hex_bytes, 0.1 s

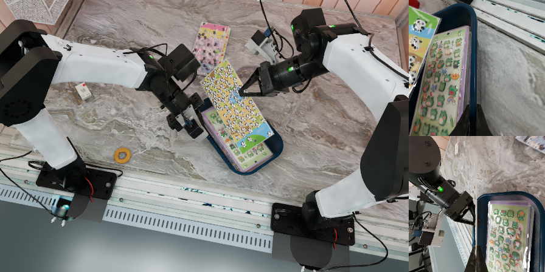R 95 558 378, -78 63 1, 57 70 42, 0. L 1 663 322, 60 71 -38, -77 37 -52, 7. Camera 725, 0 91 42, 100 0 0

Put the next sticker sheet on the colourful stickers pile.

7FA7FC8118027FA7F2FFF800800800800800800FFF
